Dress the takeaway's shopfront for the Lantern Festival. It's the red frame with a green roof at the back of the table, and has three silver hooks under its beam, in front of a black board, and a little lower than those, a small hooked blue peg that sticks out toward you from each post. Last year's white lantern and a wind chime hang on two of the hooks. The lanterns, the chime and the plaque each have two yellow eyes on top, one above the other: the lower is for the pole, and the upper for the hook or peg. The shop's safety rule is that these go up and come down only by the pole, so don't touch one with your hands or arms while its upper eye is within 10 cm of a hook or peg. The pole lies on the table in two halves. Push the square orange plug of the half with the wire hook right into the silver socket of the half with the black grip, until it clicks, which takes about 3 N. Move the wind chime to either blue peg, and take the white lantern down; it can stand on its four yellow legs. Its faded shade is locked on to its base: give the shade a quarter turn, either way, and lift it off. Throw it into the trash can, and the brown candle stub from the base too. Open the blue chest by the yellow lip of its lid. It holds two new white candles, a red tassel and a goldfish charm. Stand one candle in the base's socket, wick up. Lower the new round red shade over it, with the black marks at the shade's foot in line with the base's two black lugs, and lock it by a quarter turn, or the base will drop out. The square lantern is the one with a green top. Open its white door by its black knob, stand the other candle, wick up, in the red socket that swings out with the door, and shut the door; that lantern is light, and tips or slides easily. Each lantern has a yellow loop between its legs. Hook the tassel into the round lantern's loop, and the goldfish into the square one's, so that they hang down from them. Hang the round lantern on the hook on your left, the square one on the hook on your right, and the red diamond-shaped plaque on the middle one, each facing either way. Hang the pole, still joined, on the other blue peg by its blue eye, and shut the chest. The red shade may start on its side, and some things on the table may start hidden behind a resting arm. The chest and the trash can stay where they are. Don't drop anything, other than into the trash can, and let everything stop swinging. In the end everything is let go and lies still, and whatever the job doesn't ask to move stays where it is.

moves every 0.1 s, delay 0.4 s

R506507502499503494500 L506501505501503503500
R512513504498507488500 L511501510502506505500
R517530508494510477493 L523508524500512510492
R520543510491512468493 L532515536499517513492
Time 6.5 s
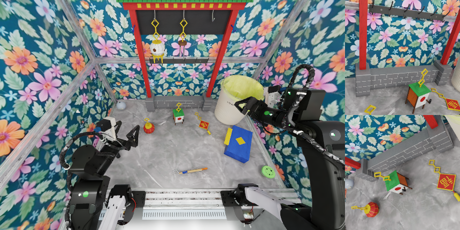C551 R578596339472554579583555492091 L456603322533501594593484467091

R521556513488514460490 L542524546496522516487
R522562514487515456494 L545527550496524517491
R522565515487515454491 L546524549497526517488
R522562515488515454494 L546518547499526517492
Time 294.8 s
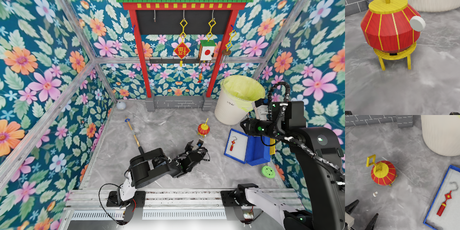C551 R584614333493575566599511498031 L544685338547531582585508448076

R465539536496528501500 L504518502497503500500
R465536536497526500500 L501512500497502499500
R467534535497523500500 L500508501
R476524528498517499500 L500508501
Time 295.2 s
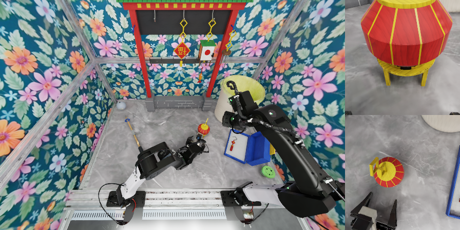C551 R570628343506585552596510473031 L547690349547532582586502450076

R485516521499511498500 L500508501
R496504511500507498500 L500508501
R502497505501505498500 L500506500
R506496501501504497500 L501502500
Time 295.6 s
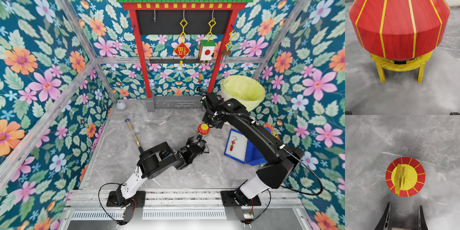C551 R556643353515589542589507454031 L548692349548533581586502448076

R506498500500503496500 L501499500
R506499500500503496500
R506499500500502496500
R506500499499502496500
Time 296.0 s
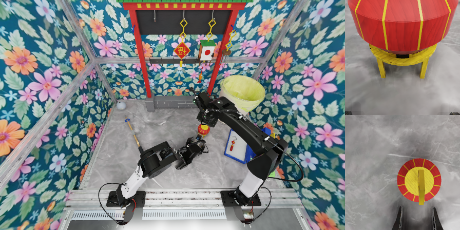C551 R552646357516590541586508449031 L547694349549534580585501448076

R505501499498501497500
R503502499
R502502499
hold
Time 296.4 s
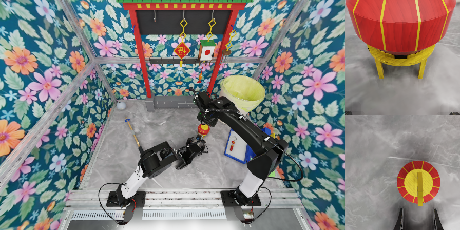C551 R553645357518589542585508448031 L548694349549534580585500448076

hold
hold
R502506506
R503512511
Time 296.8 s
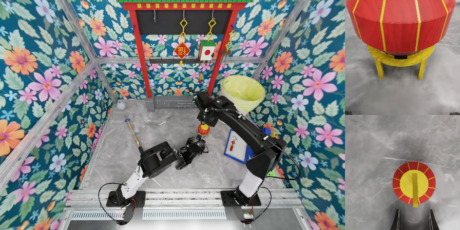C551 R553645357520589541585505447031 L548694349549534580585500448076

R505524516499499500500
R507533519497499499500
R506532517497498499500
R503527515497498500500
R501522511
R500516508499498501500
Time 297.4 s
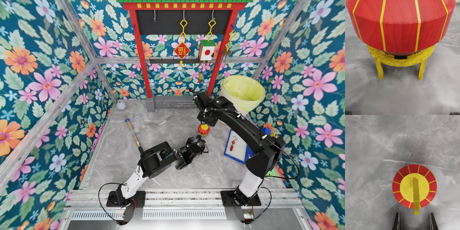C551 R555648359521589540584504447031 L548694349549534580585500448076

R500516507
R500515507
R500513505498499502500
R501514505
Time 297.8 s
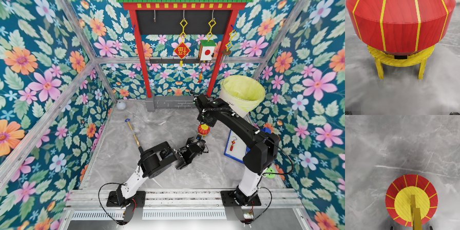C551 R557656363523590537584500446031 L548694349549534580585500448076

R500513505
R500513505
R500514504
R501515503498499501500
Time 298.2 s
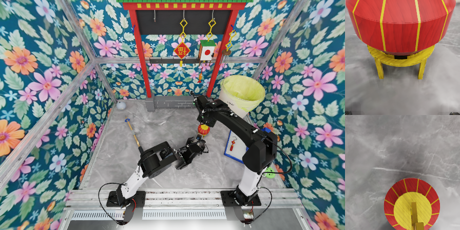C551 R557658364524590537585499447031 L548694349549534580585500448076

R501515502
R501512502
R500509501
R500507502
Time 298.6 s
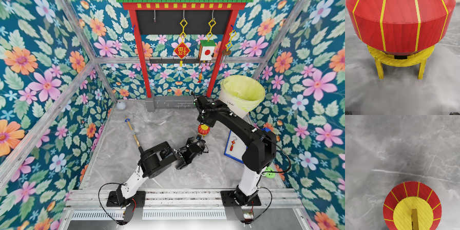C551 R558660365524590537584499446031 L548694349549534580585500448076

R499507501
R500507501
R500507501
R500506501
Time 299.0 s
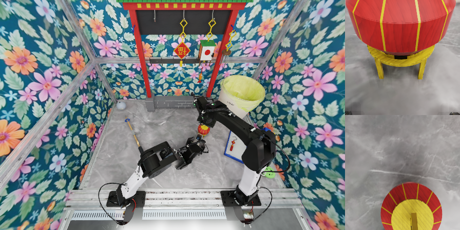C551 R558662365524590536584499446031 L548694349549534580585500448076

R499504501
R498502500
hold
hold
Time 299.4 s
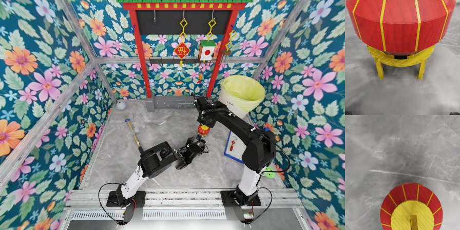C551 R559663365524590536585499447031 L548694349549534580585500448076

R500500499500500500479
R500500499500500500479
R500500500500500500488
hold
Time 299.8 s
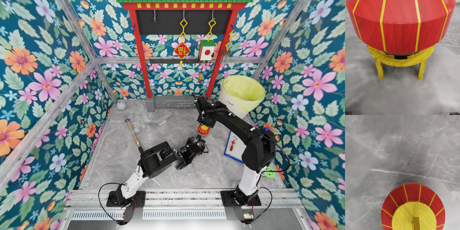C551 R558664365522591535585500447031 L548694349549534580585500448076

hold
hold
hold
hold
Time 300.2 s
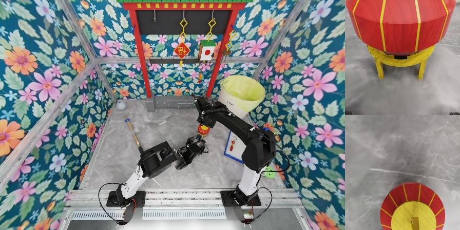C551 R558664365523591535585499447011 L548694349549534580585500448076

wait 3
R500499500500500500489
R500499500500500500489
hold
R500499500500500500495
R500499500500500500495
hold
hold
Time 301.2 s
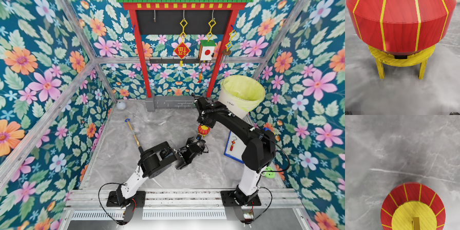C551 R558664365522591535585499447005 L548694349549534580585500448076

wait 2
L503502506500499501500
R500500500 L506504512500497502500
L510505518500497502500
L510510518499497503500
L504514513498497504500
L502514511498498504500
L502513509498499503500
L503511509
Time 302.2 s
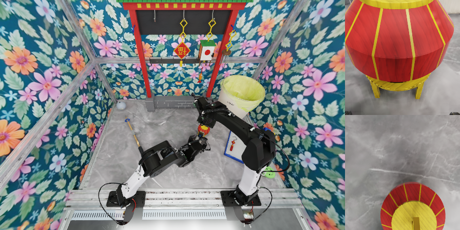C551 R558664365522591535585499447005 L552691353549532581586499449076

L502510506
L502510505
L503509505500500502500
L503509506
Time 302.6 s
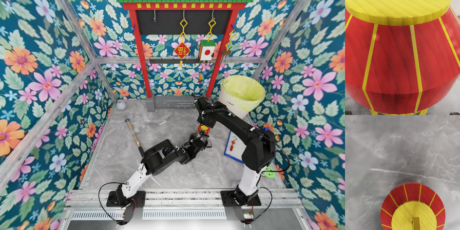C551 R558664365522591535585499447005 L554692358547533582587499450076

L503509507
L501509504
L501509502
L500510499
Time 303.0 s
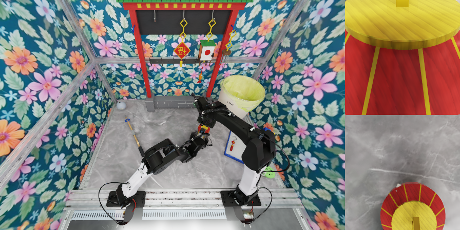C551 R558664365522591535585499447005 L555692360547533582587499451076

L500510499
L500510499
L500509499
L500508499
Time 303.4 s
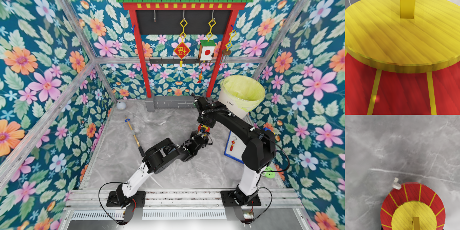C551 R558664365522591535585499447005 L555692362546532583587499451076

L500505499
hold
hold
hold
L500499500500500499475
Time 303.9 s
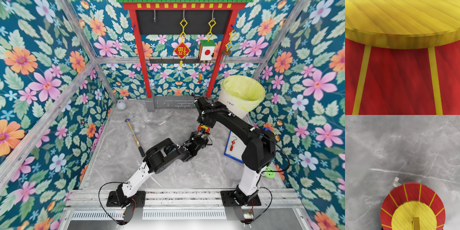C551 R558664365522591535585499447005 L555694362546534582587501451076

L500499500500500499475
L500499500500500499486
hold
hold
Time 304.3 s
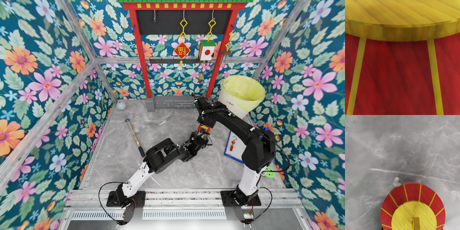C551 R558664365522591535585499447005 L555694362546534582587501451071

hold
L500500500500499499492
L500500500500499499492
L500499500500500499495
L500500499500500499495
L500500499500500499495
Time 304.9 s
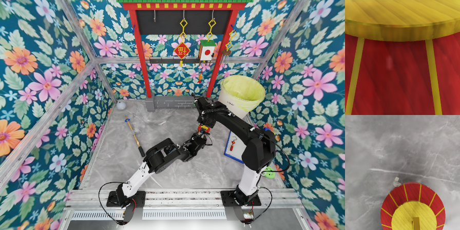C551 R558664365522591535585499447005 L555694361546534582587501451051

R497500503501491500495 L500500499500500499505
R494499506501481499495
R494499506502472499495
R494499504502466500495
R494499503502463501495
R494499502502462500495
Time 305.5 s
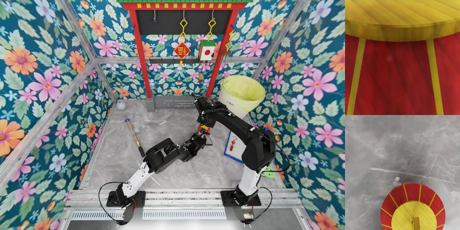C551 R558664366522591535587498450005 L555694361546534582587500451049

R494499500502462500495
R494500499502462500495
R494500498502462500495
R495500497502462500495
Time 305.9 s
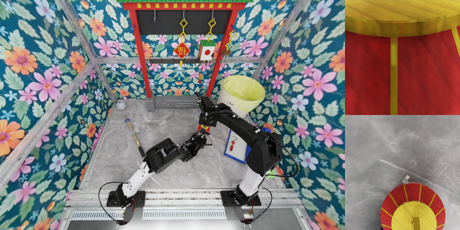C551 R558664366511591540597498478005 L555694361546534582587500451049

R495501496502462500495
R496501495501461500495
R496501494501461500495
R497501493501462500495
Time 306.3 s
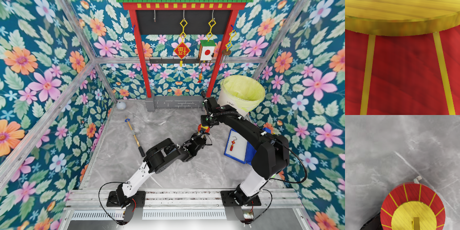C551 R557664366497591541599498512005 L555694361547533582587500451049

R497502492501462500495
R497502492500462500495
R497502493500463500495
R498502493499464499495
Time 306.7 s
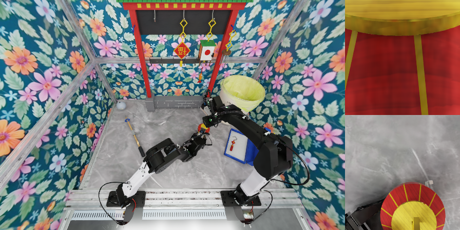C551 R557664366483591537589498545005 L555694361547533582587500451049

R499501496500472500495
R500501499500479500495
R500501499500487501495
R500501499500492501495
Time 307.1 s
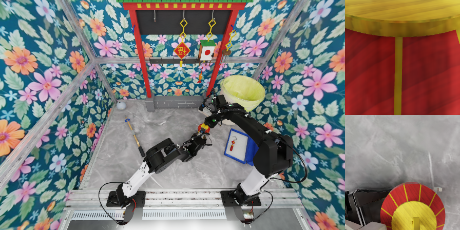C551 R556664365471591530569498572005 L555694361547533582587499450049

R501501499500496501495 L499500501500499501528
L499500501500499501528
L499500501500499501518
hold
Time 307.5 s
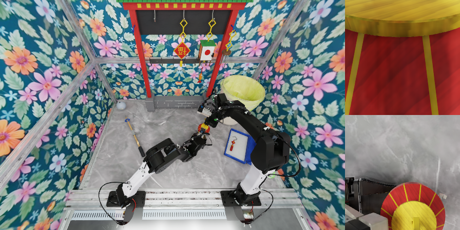C551 R556664365466591523553499584005 L555694361547533582587499450049

hold
hold
L499496493501500499500
L497494486
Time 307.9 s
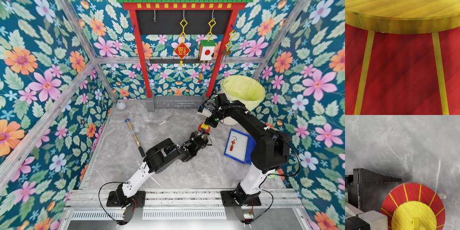C551 R556664365466591523551498586005 L555695361547534582587500450076

L491493477
L488490470
L488492469
L490493473500501499500
